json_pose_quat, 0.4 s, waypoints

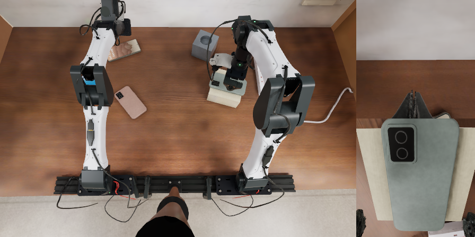R 396 -225 120, -2 -2 -100, 95 -31 -1, 91. L 693 240 78, 73 1 -69, -1 -100 -3, 0. Camera -17 -2 806, 34 -1 -94, 0 -100 1
{"right": {"position": [0.396, -0.225, 0.120], "rotation": [0.002, 0.810, 0.587, -0.013], "gripper": 0.091}, "left": {"position": [0.693, 0.240, 0.078], "rotation": [0.010, -0.918, 0.010, -0.395], "gripper": 0.000}}

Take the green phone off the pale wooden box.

{"right": {"position": [0.403, -0.220, 0.125], "rotation": [-0.001, 0.804, 0.595, -0.002]}, "left": {"position": [0.700, 0.235, 0.062], "rotation": [0.002, -0.918, 0.011, -0.397]}}
